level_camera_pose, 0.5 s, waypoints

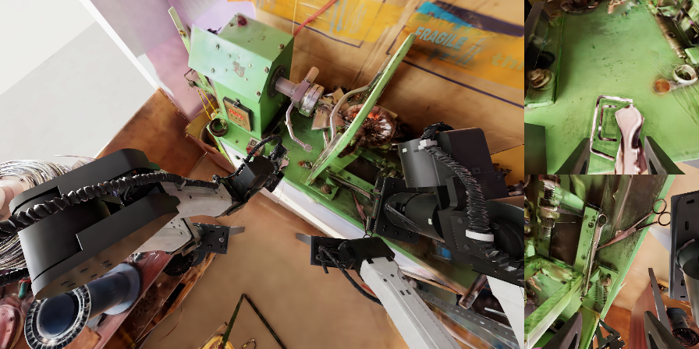R 231 388 42, 12 97 20, -25 22 -94, 57. L 24 550 193, 52 63 58, 74 0 -67, 49. Camera 666, -5 96 29, 100 5 0
R558597261512597520475522406057 L506638298552563558574500433049

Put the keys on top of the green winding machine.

R565605263503599512441512420056 L506637301550560562577501436043
